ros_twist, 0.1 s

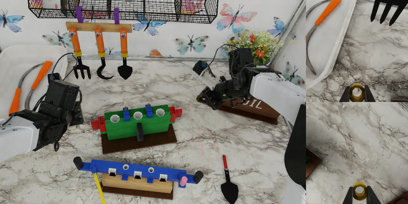R 475 -221 87, 40 41 -82, 73 -69 1, 21. L 409 210 98, 70 14 -70, 22 -98 2, 21. Camera 1 -4 698, 59 -7 -80, -3 -100 6

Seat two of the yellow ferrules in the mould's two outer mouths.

right_twist: {linear: {x: -0.060, y: 0.127, z: 0.151}, angular: {x: -0.04, y: -0.02, z: 0.14}}
right_gripper: {position: 0.000}
left_twist: {linear: {x: -0.031, y: -0.144, z: 0.135}, angular: {x: -0.01, y: 0.05, z: -0.10}}
left_gripper: {position: 0.000}
